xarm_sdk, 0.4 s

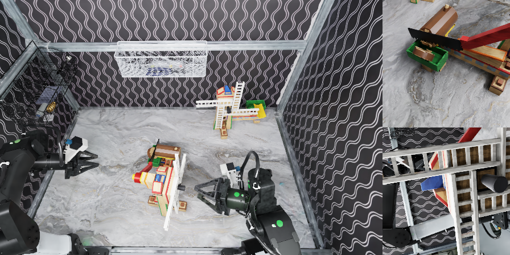R 145 -127 283, 27 93 -24, -16 -20 -97, 46. L 278 252 234, 30 -80 -52, -93 -36 2, 33. Camera -101 -108 914, 62 1 -79, 1 -100 -1
right.set_servo_cartesian([144.8, -126.8, 282.5, -104.1, 5.2, -17.7])
right.set_gripper_position(417)
left.set_servo_cartesian([278.3, 252.3, 234.3, 177.6, -58.6, -66.8])
left.set_gripper_position(296)

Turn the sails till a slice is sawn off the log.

right.set_servo_cartesian([144.2, -126.6, 276.8, -103.4, 5.9, -17.6])
right.set_gripper_position(421)
left.set_servo_cartesian([278.3, 252.2, 234.2, 177.3, -58.6, -66.6])
